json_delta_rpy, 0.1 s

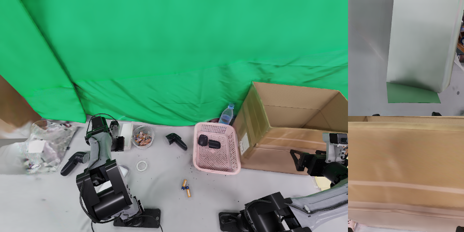R 195 -400 309, 85 1 -53, 1 -100 -1, 92. L 294 370 100, 33 2 -94, 11 -99 2, 46. Camera -66 78 817, 63 1 -78, 4 -100 1

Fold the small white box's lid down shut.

{"left": {"position": {"x": -9.8, "y": -2.7, "z": -9.9}, "rotation": {"roll": -0.6, "pitch": -5.7, "yaw": 0.7}, "grip": 0.81}}
